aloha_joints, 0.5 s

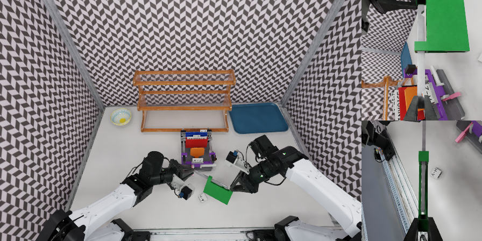R joints 24 68 55 -66 -40 -24, 150 -120 164, -13 65 -75, 74 -44 -51, 14. L joints -36 65 29 8 31 86, 220 37 156, 30 -87 -40, -44 24 -86, 10. Camera -104 64 875, 64 1 -77, -1 -100 -2
[-0.635, 1.130, 0.502, 0.148, 0.537, 1.509, 0.11, 0.420, 1.181, 0.959, -1.157, -0.699, -0.412, 0.15]

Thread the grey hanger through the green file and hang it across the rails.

[-0.657, 1.135, 0.509, 0.154, 0.511, 1.504, 0.00, 0.420, 1.181, 0.959, -1.156, -0.697, -0.412, 0.00]
